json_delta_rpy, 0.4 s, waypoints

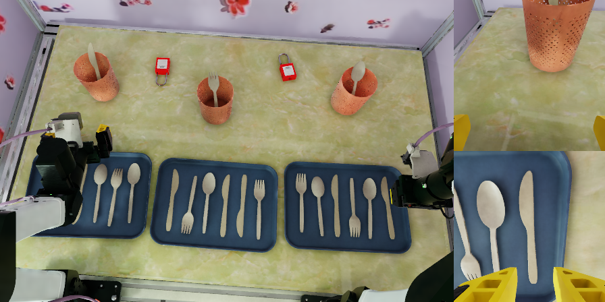R 260 -432 85, 2 1 -100, 2 -100 -1, 28. L 379 351 75, 88 18 -43, 17 -98 -5, 94. Camera 57 -23 879, 34 1 -94, 7 -100 1

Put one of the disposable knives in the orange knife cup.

{"right": {"position": {"x": -43.5, "y": 2.9, "z": -41.3}, "rotation": {"roll": -0.2, "pitch": -10.1, "yaw": 1.0}, "grip": 0.29}}
